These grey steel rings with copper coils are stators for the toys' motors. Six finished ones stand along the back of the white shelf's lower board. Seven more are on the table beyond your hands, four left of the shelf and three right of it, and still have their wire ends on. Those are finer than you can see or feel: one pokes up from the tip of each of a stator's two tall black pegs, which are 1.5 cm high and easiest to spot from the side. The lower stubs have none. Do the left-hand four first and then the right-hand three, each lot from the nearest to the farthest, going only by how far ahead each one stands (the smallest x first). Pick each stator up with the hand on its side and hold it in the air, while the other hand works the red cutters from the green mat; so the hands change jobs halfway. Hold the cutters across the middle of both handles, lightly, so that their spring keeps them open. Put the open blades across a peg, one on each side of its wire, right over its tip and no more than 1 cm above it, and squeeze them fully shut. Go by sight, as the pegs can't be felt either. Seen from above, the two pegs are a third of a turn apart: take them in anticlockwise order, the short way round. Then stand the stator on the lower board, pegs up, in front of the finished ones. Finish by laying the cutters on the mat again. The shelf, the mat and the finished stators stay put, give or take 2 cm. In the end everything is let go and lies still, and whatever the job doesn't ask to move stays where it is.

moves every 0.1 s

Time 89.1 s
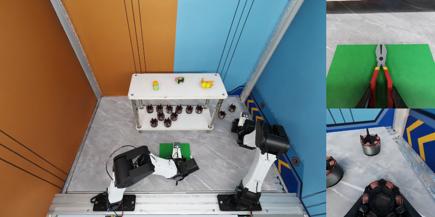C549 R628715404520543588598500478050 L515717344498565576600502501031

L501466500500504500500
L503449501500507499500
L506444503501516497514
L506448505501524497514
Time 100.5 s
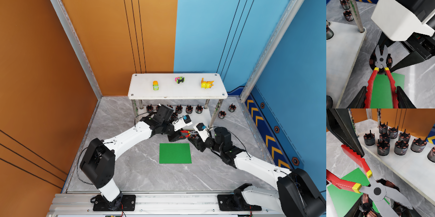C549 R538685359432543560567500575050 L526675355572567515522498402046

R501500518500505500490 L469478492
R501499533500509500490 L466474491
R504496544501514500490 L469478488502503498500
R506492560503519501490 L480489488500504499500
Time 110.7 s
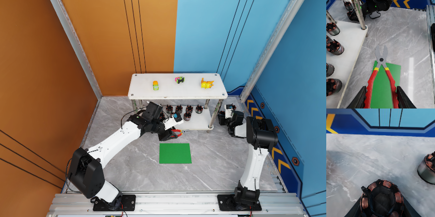C549 R605715422490543590599500511049 L515668352573567515521499402046

R500490499 L495499497500498500500
R500481498 L490499493500495500500
R499466490500499500490 L483497487501492499500
R498451483500498500490 L479491485502489498500
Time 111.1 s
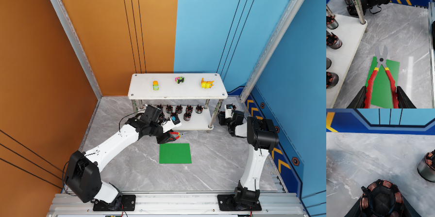C549 R605715420490547588599501511049 L512670349571568517525498403046

R494448462502494500490 L480487487503489498500
R490446449506489499490 L483488490502489498500
R487453436508485499490 L490493496501492499500
R485459432508483499490 L495497499500495499500
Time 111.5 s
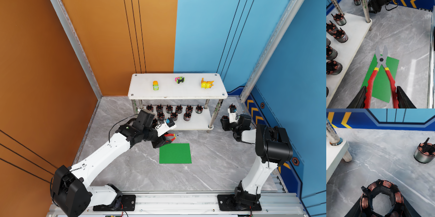C549 R603706401484550585599503517049 L507667345571566525533500406046

R477461433509481499490 L499498501
R470460436510480499490 L500498501
R457460441510478499490 L500497501
R449463444509477499490 L500496501
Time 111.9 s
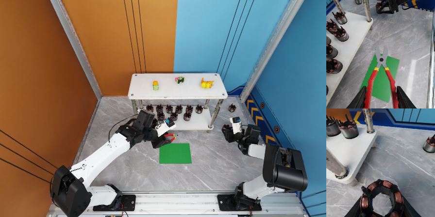C549 R595699379472548583595503531049 L506667345570567525535499406046

R438468452508477499490 L500496500
R428473458506477500490 L500497500
R421478468504478500490 L501497500
R423480475503481501490
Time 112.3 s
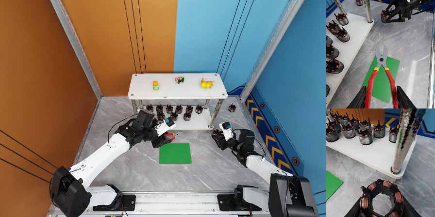C549 R572692365452545575584501554049 L506667346570566526535499406046

R428482483502486501490
R433481487503490501490
R441479493504493501490 L508503502
R448473500506495502490 L515505505501500498500
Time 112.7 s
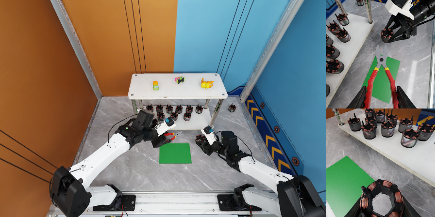C549 R548693357440549563573502568049 L507666346571565527536500407046

R461469507508498503490 L525511509
R468468509508499504490 L532519512
R481470511509501505490 L530524512499500501500
R489471512509502505490 L524524511499499503500
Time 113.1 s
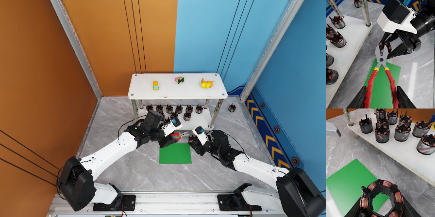C549 R539692356438551560571502571049 L515671348571565526535499406046

R495472512509502505490 L514515508
R495470512510501505490 L508507506
R494470511510500506490 L504502504
R494470510510500506490 L504502503
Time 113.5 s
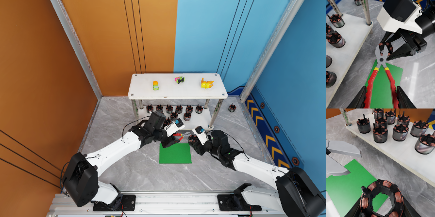C549 R539692357439551561572502570049 L517674349570566527536500407046

R494472509509500505490 L503503502
R495476507508500505490 L503503502
R497483504506500503490 L503503501
R499492502503500502490 L503502501
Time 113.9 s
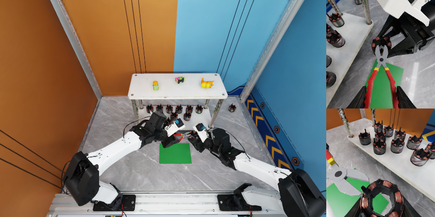C549 R538685359437543565572500570049 L517675350570567527536500407046

L502499501
L501498501
R500502499 L501497501
R500502499 L501497501
R500502499 L501497501
R500502499 L501497501
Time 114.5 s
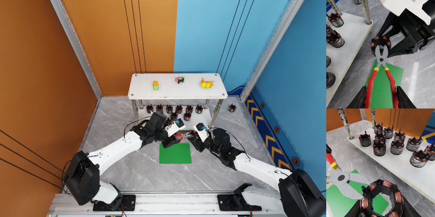C549 R538685359437542565572500569049 L518675350570567527536500407046

R500502499
R500502499
R500502499
R501502499
R500501500 L500500500500500500460
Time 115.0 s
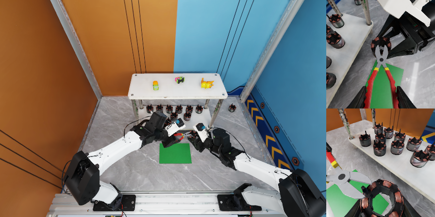C549 R538685359437542565572500570049 L518674350570566527536500407037

R500500500 L500500500500500500460
L500500500500500500472
L500500500500500500476
L500500500500500500476
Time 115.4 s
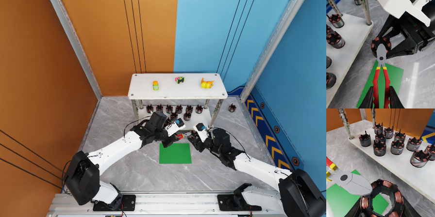C549 R538685359437542565572500570049 L518674350570566527536500407024

L500500500500500500476
L503496499500500499521
L505492499500500498521
L514493497500500497518
